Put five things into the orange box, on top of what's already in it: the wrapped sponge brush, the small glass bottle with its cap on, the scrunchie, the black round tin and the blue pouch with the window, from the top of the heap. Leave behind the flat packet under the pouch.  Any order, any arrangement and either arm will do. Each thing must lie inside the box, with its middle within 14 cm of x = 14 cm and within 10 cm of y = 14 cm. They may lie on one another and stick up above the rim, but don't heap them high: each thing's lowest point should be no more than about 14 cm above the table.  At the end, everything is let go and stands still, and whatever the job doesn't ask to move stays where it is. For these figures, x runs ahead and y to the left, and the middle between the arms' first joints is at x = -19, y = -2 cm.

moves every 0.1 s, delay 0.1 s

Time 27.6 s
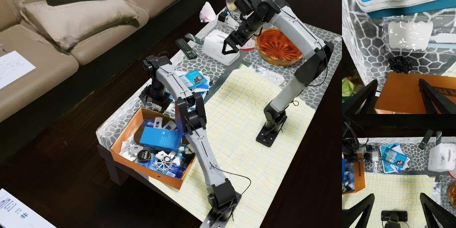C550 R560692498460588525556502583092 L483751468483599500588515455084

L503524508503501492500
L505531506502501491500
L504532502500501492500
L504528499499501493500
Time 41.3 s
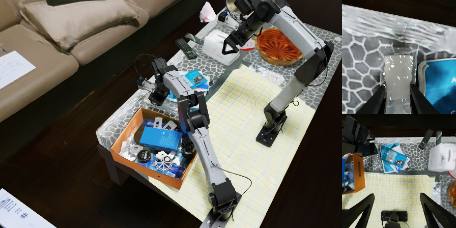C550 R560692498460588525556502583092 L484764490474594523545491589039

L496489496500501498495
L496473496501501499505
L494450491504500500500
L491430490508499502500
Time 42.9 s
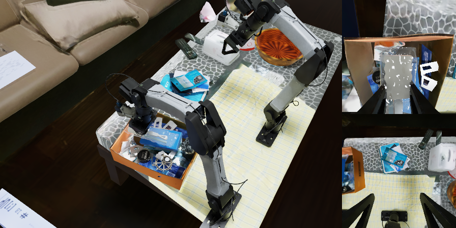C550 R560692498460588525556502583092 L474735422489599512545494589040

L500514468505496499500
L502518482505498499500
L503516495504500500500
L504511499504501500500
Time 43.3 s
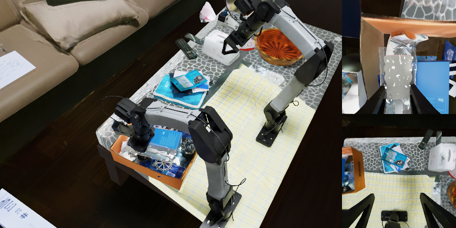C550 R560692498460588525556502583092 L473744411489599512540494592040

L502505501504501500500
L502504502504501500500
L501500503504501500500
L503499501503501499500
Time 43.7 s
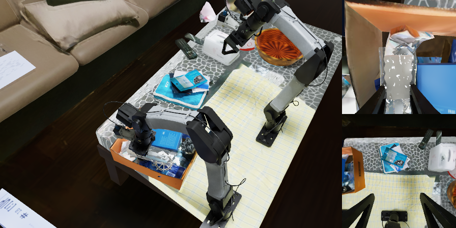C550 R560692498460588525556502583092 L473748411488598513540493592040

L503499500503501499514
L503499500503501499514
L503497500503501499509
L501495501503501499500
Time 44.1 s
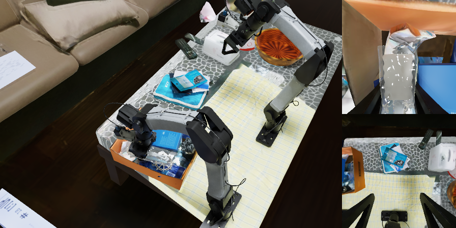C550 R560692498460588525556502583092 L474749411488598513540493592052

L501495501503501499500
L501495501503501499500
R490507495506492499500 L501482500504501499500
R480515490512484499500 L500470499503501499500
R474523485523476497495 L498457500504501500500
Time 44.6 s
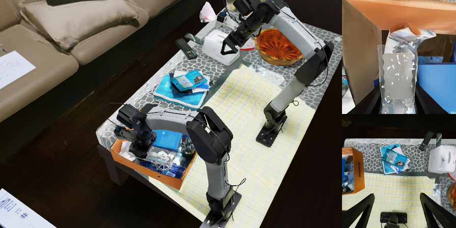C550 R557693498458587526552500585092 L475748410490599511540493592053

R476525484531472496495 L490448503506501504500
R480525485538472495490 L489444502507500505500
R483526489543473495490 L491444500506500505500
R484530492546477495490 L496440487507502506500
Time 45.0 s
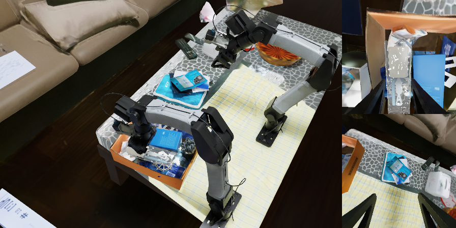C550 R545701492445575537524472593082 L475737409492599511539493592053

R486533494548480494490 L500436474509505508500
R486538495551486494490 L505437453511508514509
R486542496553491494490 L509441440512512519509
R486555497552499493490 L517454429509512521518
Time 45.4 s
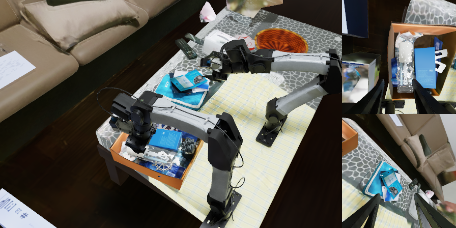C550 R534710487428545553508430571068 L475720397484597517541490591059

R487567498551507492490 L522467426505512521514
R493580502537510487490 L522478431501507518511
R501589505524512480490 L520482437499502517505
R504568509513509484490 L517487450499497511500
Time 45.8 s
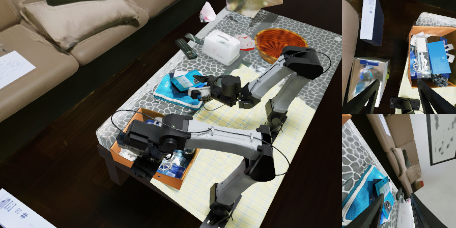C550 R524728484426512566514406532053 L480708370463590521541496591077

R502552507507506489490 L514490459500493506500
R499532510504504493490 L509495479501496502500
R495520514502503496491 L505498493
R491507515501503499495 L503498502502503501500
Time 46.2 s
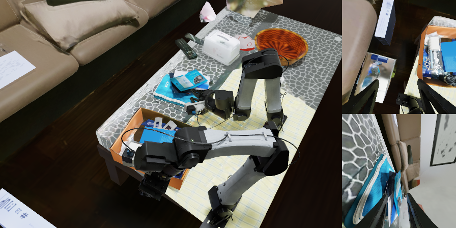C550 R524745486431515570504403524038 L484706356455588515532501595078

R488501514 L503498503502502501500
R490500508 L503498503502502501500
R494501504 L503498503503502501500
R496501502 L503498503503502501500
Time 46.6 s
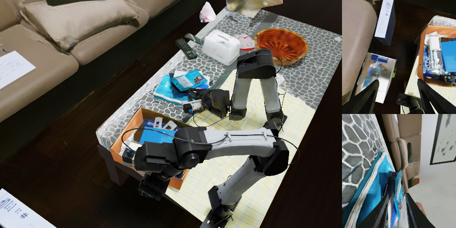C550 R522746489433514572505403524035 L484706356455588515533501594078

R497500502 L503498503503502500500
R497500502 L503498503
R497500502 L503498503
R497499502 L502497503
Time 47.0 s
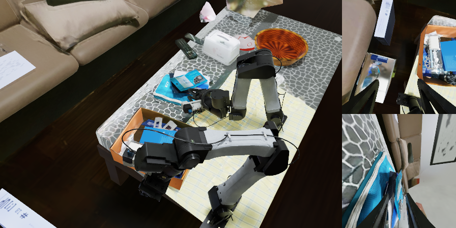C550 R522746489432515572504403524035 L484706356455588515533500594078

R497500502 L502497503
R497499502 L502497503
R497499503 L502497503
R497499503 L502497503
R497499502 L501497502
R497499502 L501497502
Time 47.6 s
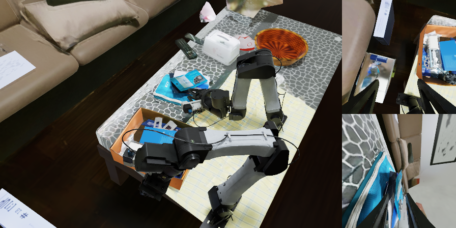C550 R522746489432515572504403524035 L484706356456588516534500594078

R497499502 L501497502
R497499502 L501497502
R497499502 L501497502
R497499502 L501497501
R497499502 L501497501
R498500502 L500497501
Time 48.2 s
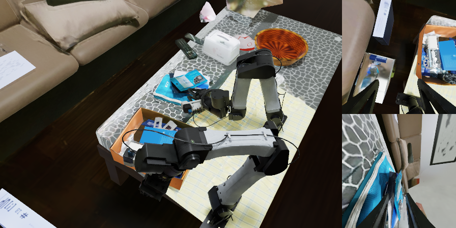C550 R521746489432514572505403523035 L485706356456588517534499594078

R499501502 L500497501
L500497501
L500497501
L500497500
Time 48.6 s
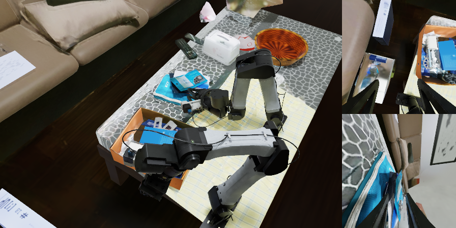C550 R521747490432515572504403523035 L485706357456588518534498594078

L500497500
L500497500
L500497500
R495502505 L500498500
R491505509 L500497500
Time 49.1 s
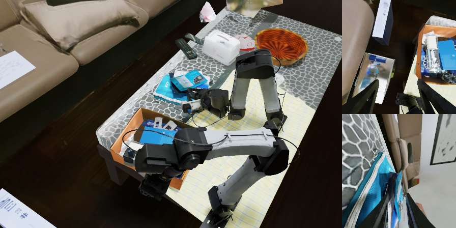C550 R521746490432514572505403523035 L485706357456588518534498594078

R488506512 L500497500
R488505511 L500498500
R487502510 L500497500
R488502510 L500497500
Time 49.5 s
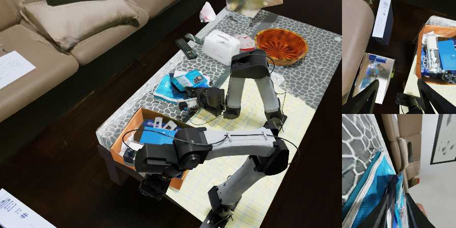C550 R517748494433514573506403523035 L485706357456588518534498594078

R488503510 L500498500
R489505510 L500498500
R492505506 L500497500
R496504501 L500497500
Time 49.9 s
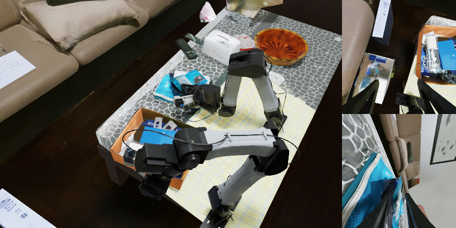C550 R513747498433513573507403523035 L485706357456588518534498594078

R499504499500498498494 L500498500
R500504499500499498494 L500498500
R500504499500499498488 L500497500
R500504499500500498488 L500498500
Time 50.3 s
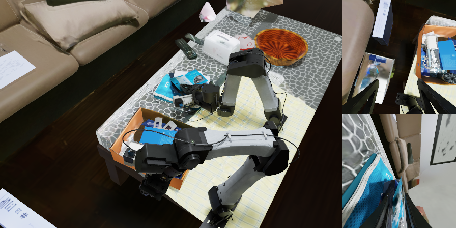C550 R513748499432513572506403523028 L485706357456588518534498594078

R500504499499500498488 L500498500
R500503499499500499489 L500497500
R500503499500500499491 L500497500
R500502499500500499493 L500497500
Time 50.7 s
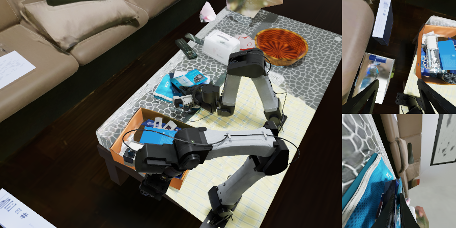C550 R513748499432513572505403523011 L485706357456588518534498594078

R501503499499500499494 L500498500
R502504499499500499495 L500498500
R501503499499500499495 L500498500
R501504499499500499495 L500498500
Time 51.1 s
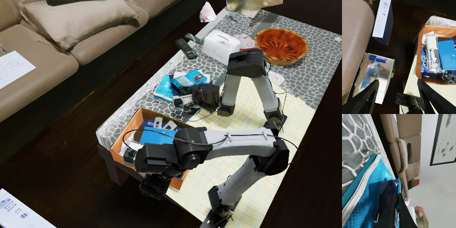C550 R512748499432513572506403523008 L485706357456588518534498594078

R501491499499500499504 L500498500
R501478499
R502463497
R501450496500499504500
R497444477500491504500
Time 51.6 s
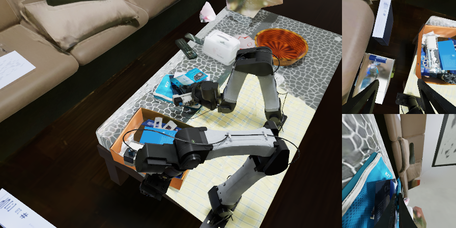C550 R513744498433518572500403523007 L485706357456588518534498594078

R493445457499483502500
R488450434498468498500
R486457420496456495500
R485466416495449493500
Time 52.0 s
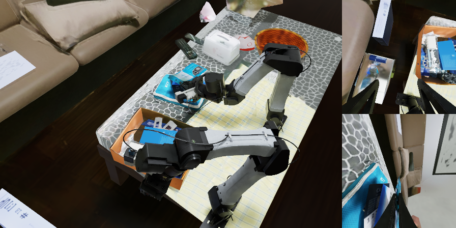C550 R512732489425522562493403525007 L485705357456588518535498594078

R482469412493445493500
R482471408491442494500
R485472404489440495500
R488474399487439497500
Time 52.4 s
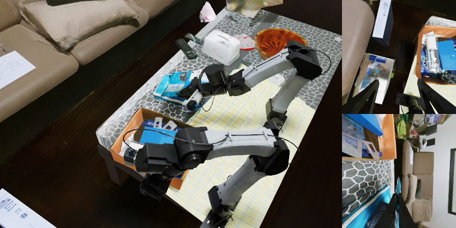C550 R507727464409541510462410523007 L485705357456588518535498594078

R490478395485439498500
R494491397487446498500
R499499402489454498500
R503507423493467499500
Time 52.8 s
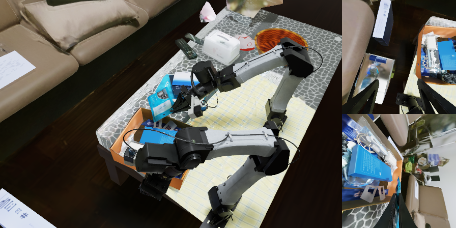C550 R501723435420542456449414510007 L485705357455588518534498594078

R503513443496477500500
R503517468498487501500
R502518483499492501500
R504517492499496500500
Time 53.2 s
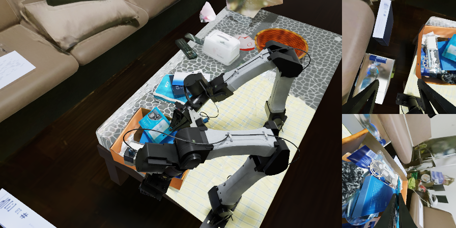C550 R500727420432539438448415503008 L485705357455588518534498594078

R507521495499497498500
R509519495499497496500
R509515495500497496500
R508510495500497497519
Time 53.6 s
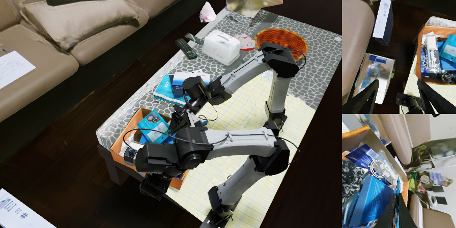C550 R499730419433538437449414502008 L485705357455588518534498594078

R508508495500498497519
R508508495499498497512
R508508495499498497500
R508509496499498497500
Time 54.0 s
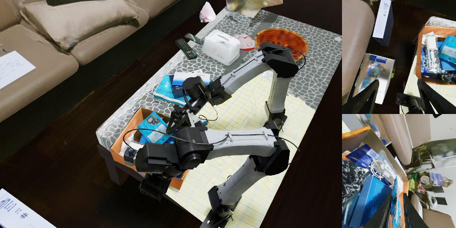C550 R499730419433538436450414502025 L485705357455588518534498594078

R508509495499498497500
R516504503499498497500
R524500512500498497500
R531493518500498497500
R532481520
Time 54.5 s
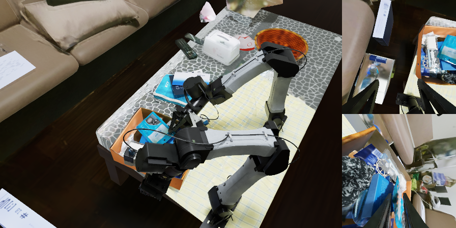C550 R502732422434541437446416502025 L485705357455588518534498594078

R530468519500507496500
R530463519500517489500
R529460525501529485514
R524458535502539484514
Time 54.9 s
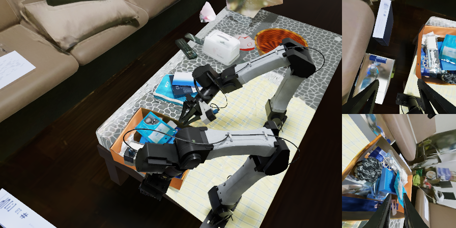C550 R513725429434548443438422506029 L485705357455588518534498594078

R519463538502536489508
R517471536502530494500
R511484525501520497500
R506491515500512499500
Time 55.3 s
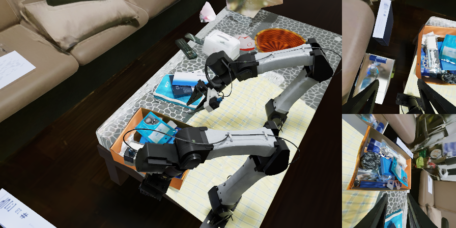C550 R520715438427559466433430524039 L485705357455588518534498594078

R502493509500507500500
R503494505500505500500
R503494503500503500500
R503493502
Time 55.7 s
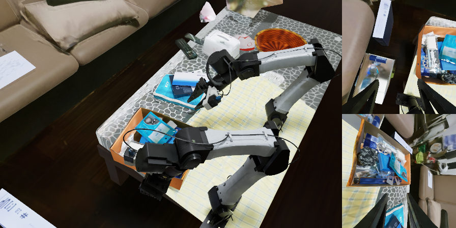C550 R520715441425560471434431528039 L485705357455588518534498594078

R503493501
R503492501
R503493501
R503493501
R503493501
R503493501
R503493501
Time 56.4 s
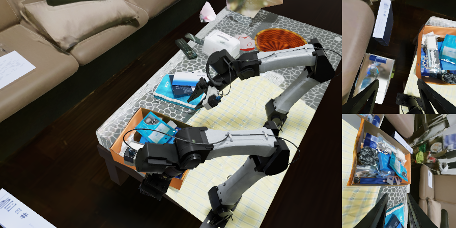C550 R520715441425560471433431528039 L485705357455588518534498594078

R502493501
R501494500
R501497500
hold
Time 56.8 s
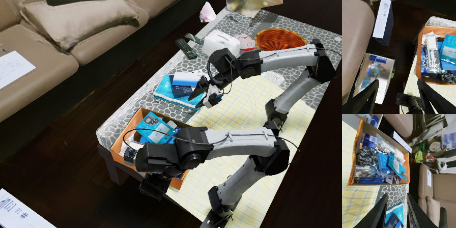C550 R521713441424559472435430529039 L485705357455588518534498594078

hold
hold
hold
hold
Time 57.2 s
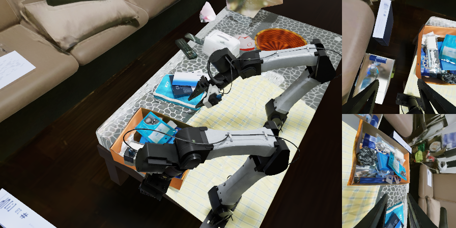C550 R521713441425560472434430529039 L485705357455588518534498594078

hold
hold
hold
hold
